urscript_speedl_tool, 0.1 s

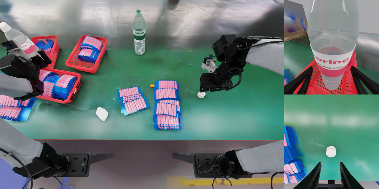R 288 490 242, 1 100 -2, 100 -1 4, 46. L -540 452 422, -43 15 89, 90 -1 43, 94. Camera 553, -1 91 41, 100 1 0

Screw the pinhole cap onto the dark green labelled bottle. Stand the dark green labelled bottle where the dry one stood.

speedl(in_tool([0.000, 0.000, 0.000, 0.00, 0.00, 0.00]), a=5) # right
rq_move(131) # right
speedl(in_tool([0.066, 0.000, -0.117, 0.04, 0.02, -0.01]), a=5) # left
rq_move(1) # left
